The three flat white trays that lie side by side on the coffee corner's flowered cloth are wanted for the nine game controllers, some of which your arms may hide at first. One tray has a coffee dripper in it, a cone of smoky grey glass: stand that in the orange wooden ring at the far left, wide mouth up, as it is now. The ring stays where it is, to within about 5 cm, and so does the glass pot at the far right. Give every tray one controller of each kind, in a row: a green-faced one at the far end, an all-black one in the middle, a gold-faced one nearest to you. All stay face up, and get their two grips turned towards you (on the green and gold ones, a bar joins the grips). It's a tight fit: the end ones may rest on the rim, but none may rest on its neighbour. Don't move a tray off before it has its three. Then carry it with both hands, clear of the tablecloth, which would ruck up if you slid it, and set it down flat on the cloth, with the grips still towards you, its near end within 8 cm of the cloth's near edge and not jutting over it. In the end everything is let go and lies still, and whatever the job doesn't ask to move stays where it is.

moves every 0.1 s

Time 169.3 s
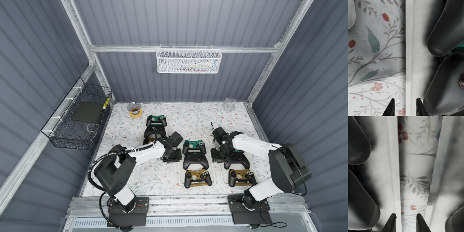C550 R565704339485599494599516503023 L507701338530594514595469504024

R478443527508501508500 L472461494495502502500
R470455529508501508500 L468474502494502503500
R466466527507502507500 L465488508493503504500
R471477520505501506500 L474495502492504504500
R468484524505502507500 L476497504492505503500
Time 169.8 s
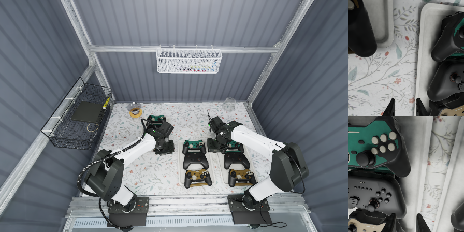C550 R556691348482598503598518505023 L497691345530594516595469505024

R465487527506503507500 L475500507492505502500
R456486534507503508500 L471502512492505502500
R461485531508503509500 L477502507493504502500
R460484533509504509500 L478501507492505502500
R459485534509504509500 L475500509492505502500
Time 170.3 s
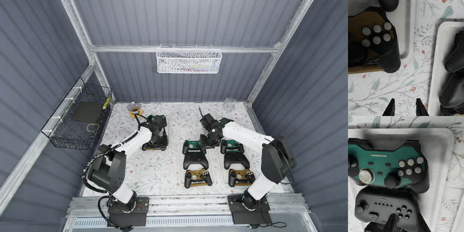C550 R546692355482598507598518503023 L487691354528595514596472505024

R453485537509503509500 L471499514492505501500
R450485539509503510500 L467500515492504501500
R450484539509503509500 L469501514491505501500
R451484538509503509500 L471501512490505501500
R451484538509503509500 L471501512490505501500
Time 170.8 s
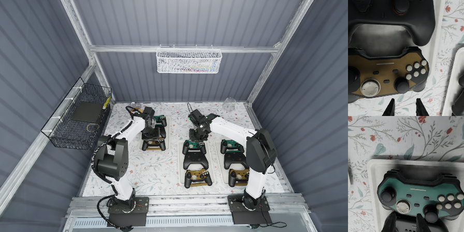C550 R532692366480597513598520503023 L474691367525596512597474505024

R452485537509504509500 L470500511490505500500
R453484536508504509500 L471500510490505500500
R453484536508503509500 L471500510490505500500
R452484536508503509500 L472500509489505500500
R454485533508503508500 L473501508489504499500
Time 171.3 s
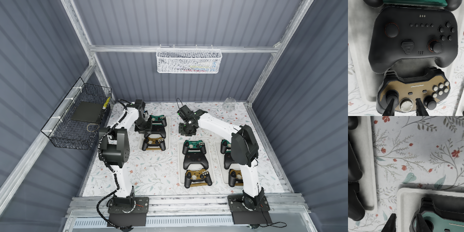C550 R516692378477595522597523502023 L461690379523597509597477504024

R455487532508503508500 L472502509490504499500
R457490531507502508500 L472503509490504499500
R457491532507502509500 L473504511491504499500
R462497529507502509500 L477509509492503500500
R468500523506502508500 L481514504492503500500
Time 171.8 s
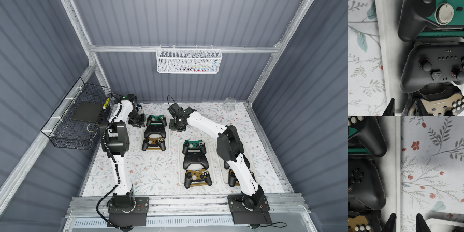C550 R503695388476593529597525502023 L450691391522597509598478502024

R473501519506501508500 L486516500492503500500
R473497519506501509500 L488515499493502499500
R475492519507501510500 L490512498493502499500
R478489517507501510500 L493511494493501499500
R481489514506500509500 L497510491493501499500
